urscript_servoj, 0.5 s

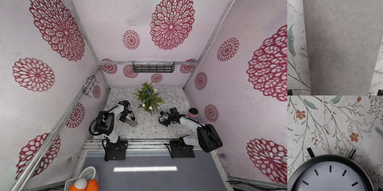R joints 17 75 30 -20 -25 -39, 230 -164 41, 26 50 -82, 88 -47 -1, 89. L joints -13 96 55 -51 3 106, 253 241 34, -2 -5 -100, -87 49 0, 89. Camera -132 61 892, 64 -1 -77, -1 -100 1
servoj([0.2929, 1.3147, 0.5199, -0.3530, -0.4316, -0.6793]) # right
rq_move(0) # right
servoj([-0.2194, 1.6680, 0.9587, -0.8982, 0.0454, 1.8556]) # left
rq_move(0) # left

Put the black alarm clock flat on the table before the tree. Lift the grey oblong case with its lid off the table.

servoj([0.3124, 1.3477, 0.4801, -0.2829, -0.4033, -0.6507]) # right
servoj([-0.2264, 1.6887, 0.9158, -0.8427, 0.0377, 1.8558]) # left
